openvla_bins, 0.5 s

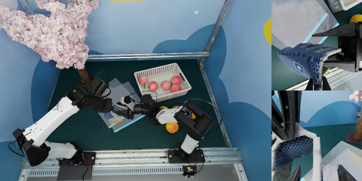R -98 101 897, -98 -1 20, 13 -81 57, 51. L -134 94 831, 38 32 87, 92 -2 -40, 9. Camera 966, -2 -56 -83

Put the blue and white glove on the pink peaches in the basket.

129 128 128 128 128 127 0 128 127 129 129 127 128 0
